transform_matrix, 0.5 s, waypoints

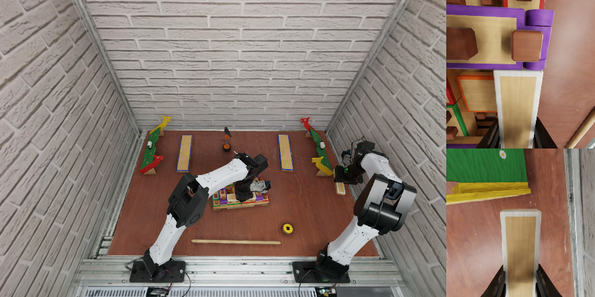R 352 -475 93, 19 -4 -98, -20 -98 0, 31. L 278 -19 83, -1 1 -100, -99 -11 1, 31. Camera -118 65 903, 63 0 -78, 0 -100 0
right matrix: 0.961 -0.200 0.190 0.352 -0.196 -0.980 -0.038 -0.475 0.194 -0.001 -0.981 0.093; gripper: 0.031
left matrix: 0.113 -0.994 -0.007 0.278 -0.994 -0.113 0.008 -0.019 -0.008 0.006 -1.000 0.083; gripper: 0.031

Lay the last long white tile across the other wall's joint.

right gripper: 0.000
left matrix: 0.119 -0.993 -0.010 0.275 -0.993 -0.119 0.002 -0.017 -0.003 0.010 -1.000 0.079; gripper: 0.000
